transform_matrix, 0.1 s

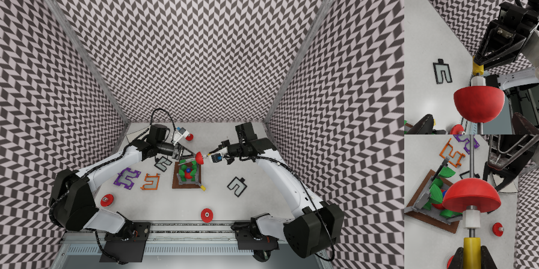R 279 -99 254, 17 81 -57, 76 26 59, 16. L 277 -5 256, -10 -96 -28, -56 -18 81, 75. Camera -45 -55 799, 63 1 -77, 0 -100 -1
right matrix: -0.627 0.761 0.167 0.279 0.532 0.261 0.805 -0.099 0.570 0.594 -0.569 0.254; gripper: 0.016
left matrix: 0.821 -0.562 -0.100 0.277 -0.237 -0.176 -0.955 -0.005 0.520 0.808 -0.278 0.256; gripper: 0.075

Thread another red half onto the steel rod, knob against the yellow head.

right matrix: -0.627 0.761 0.167 0.279 0.531 0.261 0.806 -0.099 0.570 0.594 -0.568 0.254; gripper: 0.000
left matrix: 0.811 -0.575 -0.109 0.274 -0.240 -0.157 -0.958 -0.005 0.534 0.803 -0.266 0.263
